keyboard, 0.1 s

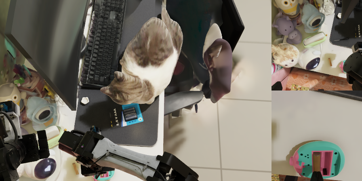R -116 1051 227, 2 100 -1, 99 -1 13, 2. L -286 794 237, -7 88 47, 99 -2 17, 95. Camera 1101, 0 90 44, 100 0 0

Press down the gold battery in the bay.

R> f2 x1
